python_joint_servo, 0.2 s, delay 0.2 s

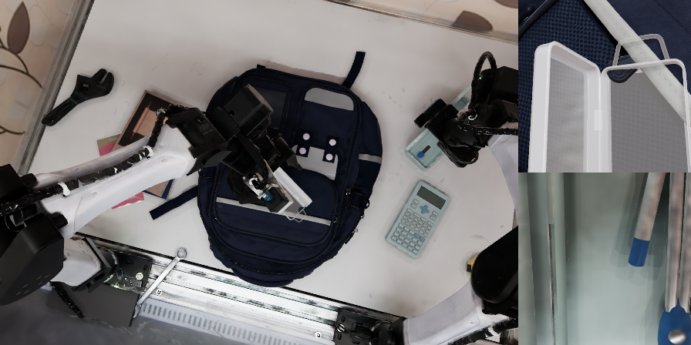R joints -5 124 90 -45 0 28, 452 -336 23, 21 -1 -98, -52 -85 -10, 92. L joints -37 103 69 -33 40 87, 252 -15 105, -16 -68 -71, -78 53 -34, 89. Camera 154 1 749, 16 4 -99, 24 -97 0
right.servo_j([-0.081, 2.160, 1.579, -0.786, 0.001, 0.491])
right.gripper.move(0.092)
left.servo_j([-0.639, 1.806, 1.196, -0.581, 0.697, 1.519])
left.gripper.move(0.089)

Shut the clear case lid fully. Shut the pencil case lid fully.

right.servo_j([-0.078, 2.153, 1.576, -0.781, 0.014, 0.497])
right.gripper.move(0.093)
left.servo_j([-0.642, 1.815, 1.172, -0.553, 0.707, 1.505])
left.gripper.move(0.090)
